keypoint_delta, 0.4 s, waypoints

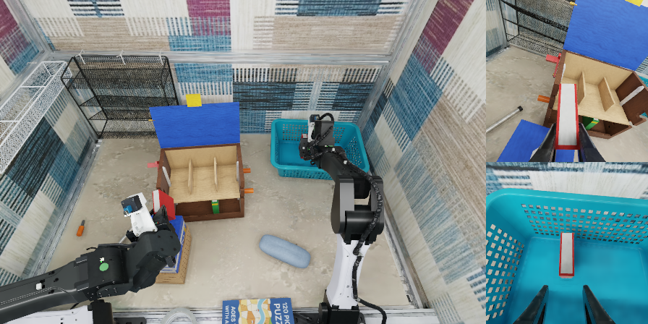R 250 763 703, -1 65 76, 100 -1 1, 35. L -214 622 343, -7 29 95, 95 -26 15, 19. Camera 876, 0 78 63, 100 0 0

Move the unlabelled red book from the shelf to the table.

R500500500495500500504500500 L374528585436506494473489494
